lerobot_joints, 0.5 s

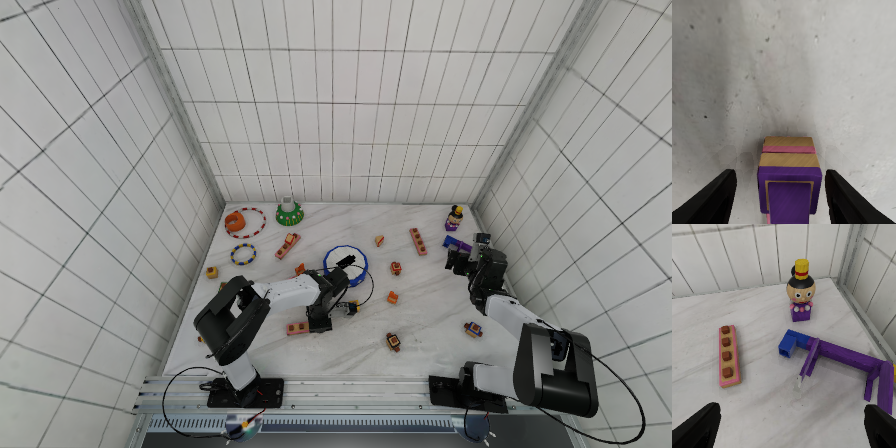R joints -5 75 30 19 -2 2, 381 -370 142, 89 -13 -44, -17 -98 -5, 92. L joints -45 98 55 -47 0 37, 196 110 27, 1 1 -100, -99 -14 -1, 56. Camera -129 61 893, 65 0 -76, 0 -100 0
{"right_j1.pos": -4.7, "right_j2.pos": 75.3, "right_j3.pos": 30.2, "right_j4.pos": 19.2, "right_j5.pos": -2.0, "right_j6.pos": 2.2, "right_grip.pos": 100, "left_j1.pos": -45.0, "left_j2.pos": 97.6, "left_j3.pos": 54.9, "left_j4.pos": -47.2, "left_j5.pos": -0.4, "left_j6.pos": 36.9, "left_grip.pos": 61}

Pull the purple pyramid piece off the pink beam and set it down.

{"right_j1.pos": -4.7, "right_j2.pos": 75.3, "right_j3.pos": 30.2, "right_j4.pos": 19.2, "right_j5.pos": -2.0, "right_j6.pos": 2.2, "right_grip.pos": 100, "left_j1.pos": -45.1, "left_j2.pos": 97.8, "left_j3.pos": 54.9, "left_j4.pos": -47.4, "left_j5.pos": -0.4, "left_j6.pos": 36.7, "left_grip.pos": 0}
